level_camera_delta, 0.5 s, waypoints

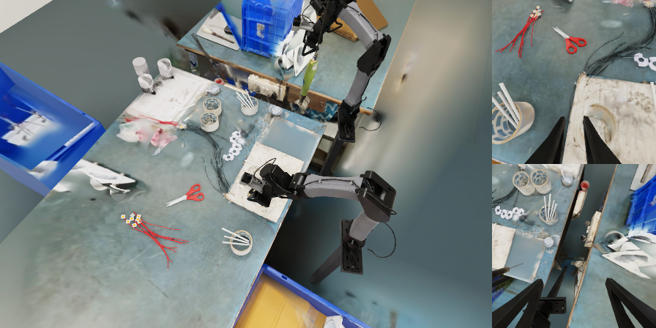R 267 856 1151, -45 89 6, 17 2 98, 92. L 21 1047 499, -66 73 16, 28 5 96, 27. Camera 1161, 0 85 52, 100 0 0

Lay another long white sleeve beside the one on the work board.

R500500500 L487473423514498530501
